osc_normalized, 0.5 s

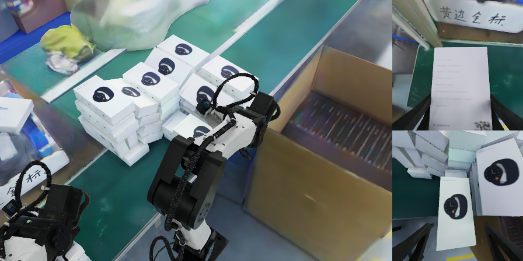R 146 -501 139, 68 -16 -71, -6 -98 17, 93. L 262 -26 125, 56 7 -82, 10 -99 -2, 79. Camera -203 -6 912, 40 -48 -78, -77 -63 -1

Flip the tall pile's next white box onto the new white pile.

[0.001, 0.006, 0.000, 0.008, -0.003, 0.001, -0.99, 0.004, -0.004, 0.003, -0.002, -0.020, -0.005, -1.00]
